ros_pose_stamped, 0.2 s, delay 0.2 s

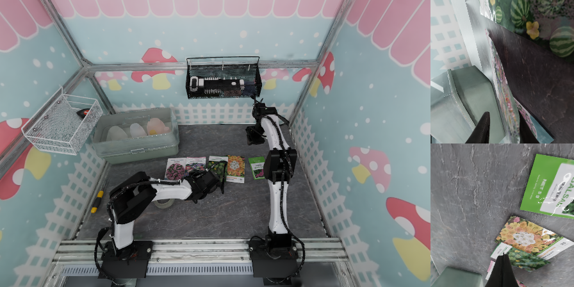R 488 -252 126, 10 19 -98, -95 -26 -15, 0. L 341 44 64, 81 23 -53, -55 3 -83, 27. Camera -119 -58 889, 62 -1 -78, -1 -100 0
right_pose: {position: {x: 0.4877, y: -0.2520, z: 0.1257}, orientation: {x: -0.794, y: 0.598, z: 0.018, w: 0.108}}
right_gripper: {position: 0.0000}
left_pose: {position: {x: 0.3406, y: 0.0438, z: 0.0637}, orientation: {x: -0.648, y: 0.588, z: -0.256, w: 0.411}}
left_gripper: {position: 0.0274}

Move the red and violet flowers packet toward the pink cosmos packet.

right_pose: {position: {x: 0.4878, y: -0.2520, z: 0.1257}, orientation: {x: -0.794, y: 0.598, z: 0.017, w: 0.108}}
left_pose: {position: {x: 0.2927, y: 0.0409, z: 0.0376}, orientation: {x: -0.652, y: 0.577, z: -0.270, w: 0.411}}
left_gripper: {position: 0.0282}
